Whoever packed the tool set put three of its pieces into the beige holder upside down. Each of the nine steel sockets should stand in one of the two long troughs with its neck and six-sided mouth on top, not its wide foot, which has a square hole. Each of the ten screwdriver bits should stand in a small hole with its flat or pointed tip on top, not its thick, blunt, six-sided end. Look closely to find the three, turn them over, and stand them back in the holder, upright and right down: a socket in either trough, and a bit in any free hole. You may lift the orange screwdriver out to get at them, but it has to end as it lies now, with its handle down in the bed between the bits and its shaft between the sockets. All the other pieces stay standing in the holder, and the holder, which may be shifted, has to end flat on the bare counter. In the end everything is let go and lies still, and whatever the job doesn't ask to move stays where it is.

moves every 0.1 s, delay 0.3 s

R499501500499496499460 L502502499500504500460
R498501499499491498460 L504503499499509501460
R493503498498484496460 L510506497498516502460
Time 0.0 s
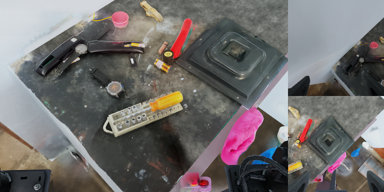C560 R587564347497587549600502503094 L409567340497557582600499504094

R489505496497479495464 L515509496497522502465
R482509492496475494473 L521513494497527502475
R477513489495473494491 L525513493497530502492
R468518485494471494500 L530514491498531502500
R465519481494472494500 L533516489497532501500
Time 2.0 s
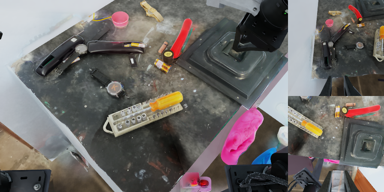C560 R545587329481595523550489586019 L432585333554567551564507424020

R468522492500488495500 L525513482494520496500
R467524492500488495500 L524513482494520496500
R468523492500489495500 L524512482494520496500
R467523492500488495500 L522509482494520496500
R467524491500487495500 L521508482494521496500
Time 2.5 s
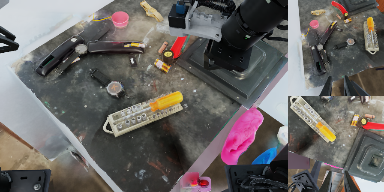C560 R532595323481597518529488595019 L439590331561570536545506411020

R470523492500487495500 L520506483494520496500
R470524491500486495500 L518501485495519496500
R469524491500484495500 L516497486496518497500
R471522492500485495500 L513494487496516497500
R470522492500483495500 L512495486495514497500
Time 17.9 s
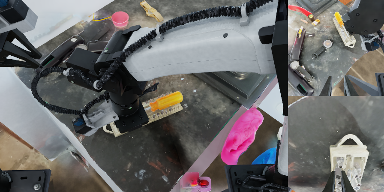C560 R493632308499600501458499591011 L449596325570571502504498400020

R503471502495504525490
R500468503494504529490
R497464502494503532490
R495462503494502533490
R495461503494501534490
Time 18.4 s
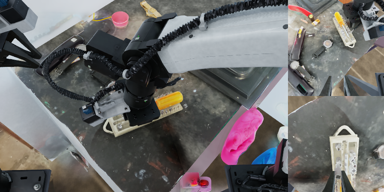C560 R497625309481598499465494594011 L449596325570571502504498400020

R496460504494500534490
R496460503495500535490
R497458503495500535490 L502500500500500495500
R497457503496499536490 L505499499501499491500
R497455503496499536490 L515499498501499483500
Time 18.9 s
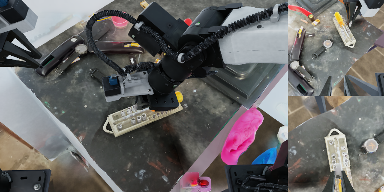C560 R500617313451587495476493597011 L449596325570571502504498400020

R497455503497499536490 L525499496501499476500
R498456501497499535490 L537498494502498472500
R498456501497500535490 L545494495504498471500
R497461499498499529490 L538491498504498476500
R496462498499498528490 L538489502504497477500
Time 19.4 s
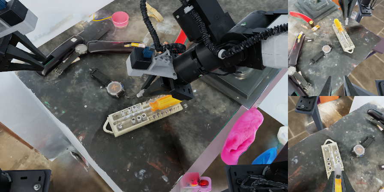C560 R503609318425566493485494599011 L453597324580560502506496400020

R497462498500498528490 L540490504502496476500
R500465498500499526490 L541493501501497477500
R500464498501499526490 L543489503501497476500
R500462499501499527490 L544485508503497475500
R500464498502499526490 L542483509503497476500
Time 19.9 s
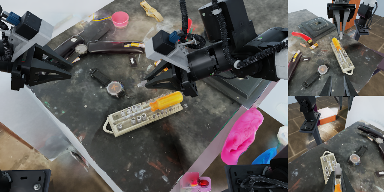C560 R504604320411545493492499600011 L469598319592539505507498400020

R501465497502499525490 L541481507504498476500
R500467496503499523490 L539479506506497477500
R500470496503499521490 L535482506506496479500
R500474496503498518490 L530484507505495481500
R501476496504498515490 L523482507506495484500
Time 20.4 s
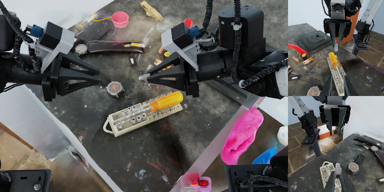C560 R504599321403523496497502600011 L483598318598520506507495400020

R502477496505498513490 L516480508507494487500
R503480494505498511490 L510480508508494490500
R503484494505498509490 L509488506506495492500
R503486494504499508490 L508495505504496495500
R504487494504499508490 L508499505503496496500
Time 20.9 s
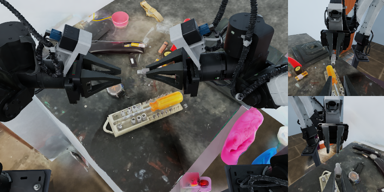C560 R503596322401510497497504600011 L492595318600506506507495400020

R504488493503499507490 L506498505503496496500
R504488494504499506490 L504498505503496497500
R504488494504499505490 L501498505502496497500
R503489494504498504490 L500497504503496497500
R504492494503498503490 L500497504503497497500
